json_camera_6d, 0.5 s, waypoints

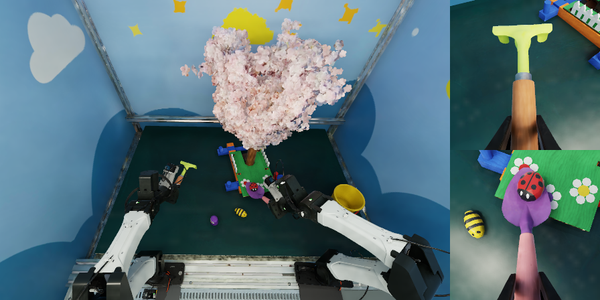R 193 221 825, -29 24 93, 84 -41 36, 22. L -206 148 845, 27 -13 95, 93 28 -22, 22. Camera 870, 1 -64 -77
{"right": {"position": [0.193, 0.221, 0.825], "rotation": [-0.470, -0.879, 0.080, 0.835, -0.414, 0.362], "gripper": 0.022}, "left": {"position": [-0.206, 0.148, 0.845], "rotation": [0.234, -0.952, -0.200, 0.935, 0.276, -0.222], "gripper": 0.022}}

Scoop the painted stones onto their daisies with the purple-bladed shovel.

{"right": {"position": [0.188, 0.214, 0.824], "rotation": [-0.478, -0.867, 0.141, 0.840, -0.404, 0.362], "gripper": 0.000}, "left": {"position": [-0.206, 0.148, 0.845], "rotation": [0.234, -0.952, -0.199, 0.935, 0.277, -0.224], "gripper": 0.000}}
